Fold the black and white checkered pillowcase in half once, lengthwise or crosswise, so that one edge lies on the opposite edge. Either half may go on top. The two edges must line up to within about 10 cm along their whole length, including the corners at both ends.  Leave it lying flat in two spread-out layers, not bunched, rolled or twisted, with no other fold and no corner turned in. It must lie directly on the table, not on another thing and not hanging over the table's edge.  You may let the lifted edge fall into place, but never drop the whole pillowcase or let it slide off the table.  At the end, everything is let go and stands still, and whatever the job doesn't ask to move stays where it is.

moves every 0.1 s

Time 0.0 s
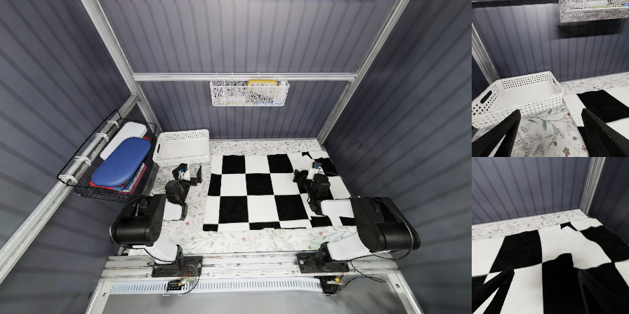C551 R599674366511537592598509485093 L446661365511503599599512488092

R514503503497499500494 L506507502494499500494
R529507505493497499494 L511514504488497499494
R534507507492496499500 L513515505487497499500
R533507510491493498493 L513512508486495499493
R528510510490490498493 L510513509485494498493
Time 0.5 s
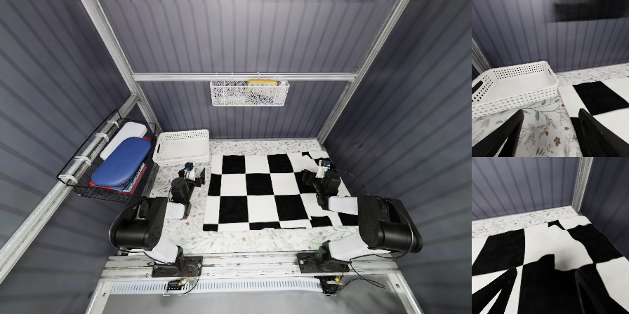C551 R613676368513543589598507483083 L452667366511518598599510487082

R525512508490490499500 L509513508485493498500
R528513507489491499493 L509515507484493498494
R528513507488490499493 L510517506483493499494
R526511507489490499500 L509515506484493499500
R528512507489490499494 L510515505484493499493
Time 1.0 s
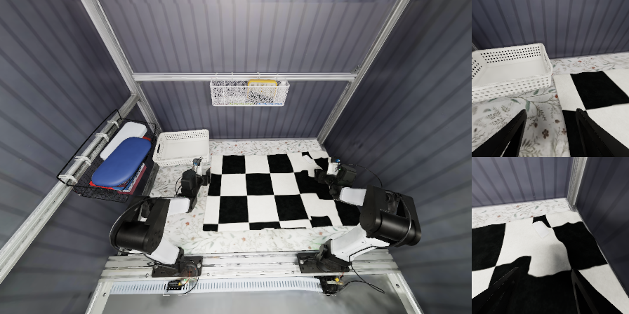C551 R629679371509554584599504487073 L458674368507538592599506490073

R529514506488490499494 L510518505482493499493
R527514505489491500500 L510518505483493499500
R529514504489491500493 L510522504482493499493
R527514503489491500493 L510527502481493499494
R526514504489491500500 L510526501481494499500
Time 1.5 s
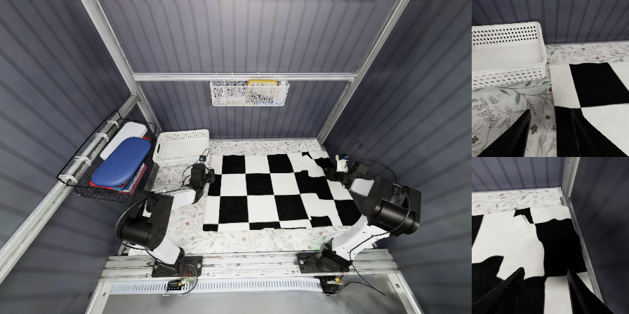C551 R644682375505564577600500493063 L464679371503556583600503495062

R514511501492492501500 L506518500486495499500
R510510500493493501493 L504514500489495500493
R508509499493494502493 L503512500490495500493
R512508502494495501500 L505511502491496500500
R512506501495495501500 L505509503493497500500
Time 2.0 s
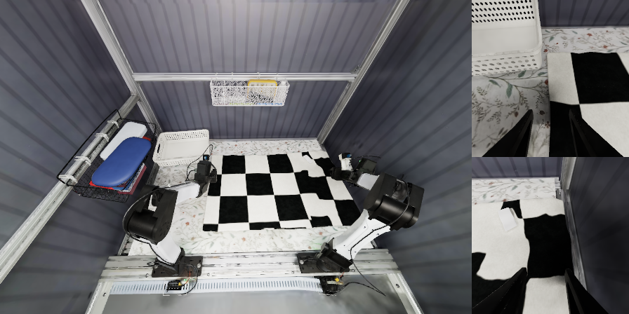C551 R650685376502570572600499497056 L466684371501566575600501498055

R508506500496495501500 L504507502494497500500
R506506500496496502500 L503506502495497501500
R505505501497496502500 L504504503495497501500
R506504502497497502500 L504504503496497501500
R506504502498497502500 L503504503496497500500
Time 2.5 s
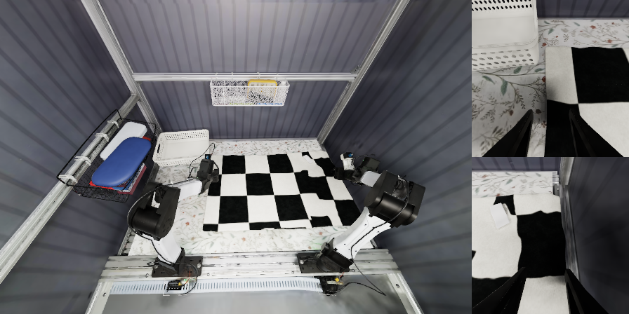C551 R654686376501572569600499500056 L468686372500571571600501499055

R505503501498497502500 L502503502497498500500
R502503500499497502500 L501502503
R500502500499497502500 L501500503
R498501501 L501499504
R498501501 L501498504
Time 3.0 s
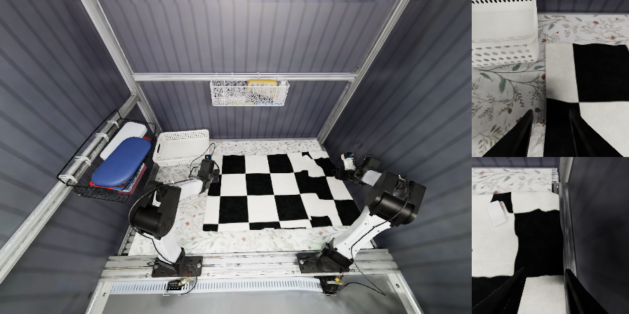C551 R655687376500574568600499501056 L468687371499573568600501500055

R499501502 L501498504
R499501502 L501498504
R499500502 L501498504
L501498504
R499500502 L501498504
R499500502 L501498504
R499500502 L501498504
R499500502 L501498504
R499500502 L501499502
hold
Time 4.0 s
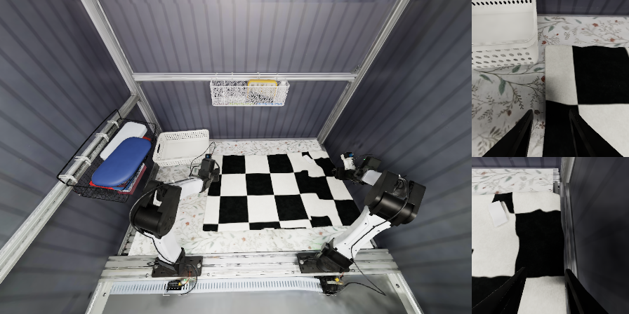C551 R655687377499574568600500502056 L468687372499573569600501501055

hold
hold
hold
hold
hold
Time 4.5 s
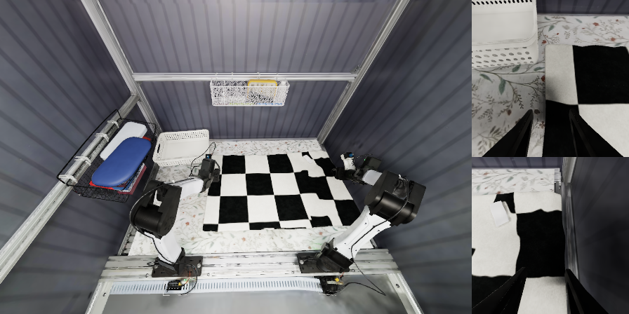C551 R655687377497574568600501503056 L468687372499573569600501501055

L499510499
L498518498
L497523497
L497519495
L498515497
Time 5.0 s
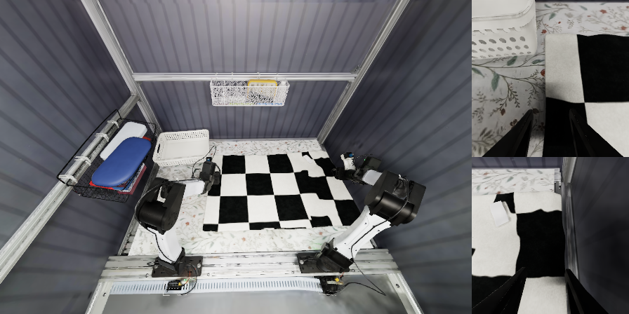C551 R655687377497574568600501503056 L468693371498574567600502501055

L498511500
L498511500
L498510499
L498509498
L497512496
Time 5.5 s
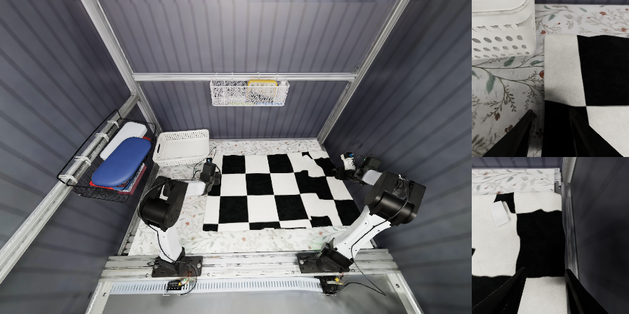C551 R655687377497574568600501503056 L468695372498572569600501501055

L497515495
L496518494
L496519492
L495518490496500501460
L495518488495500502460
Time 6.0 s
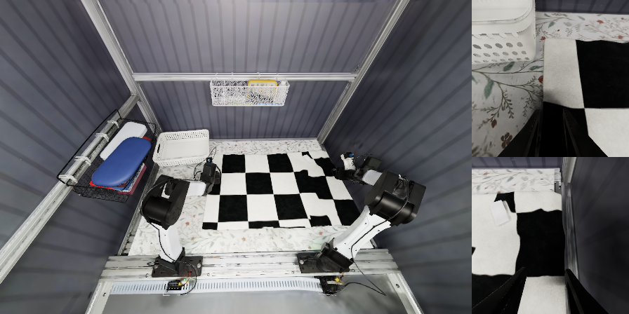C551 R655687377497574568600501503056 L469695375498569573600500502026

L494520486494500502464
L497520486493501501484
L498520485493502501492
L497519485493501501492
L497519485493501501492
